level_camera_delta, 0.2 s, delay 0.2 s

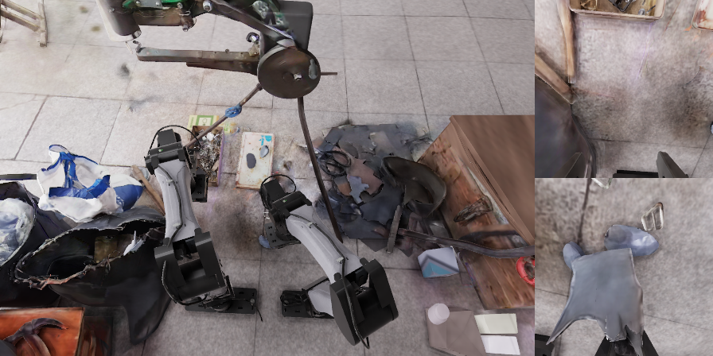R 59 880 257, 1 100 0, 96 -1 27, 18. L -202 805 355, 0 100 7, 100 0 4, 59. Camera 965, 1 89 46, 100 -1 0

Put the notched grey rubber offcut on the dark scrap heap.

R499497498499499500482 L500500500500500500501
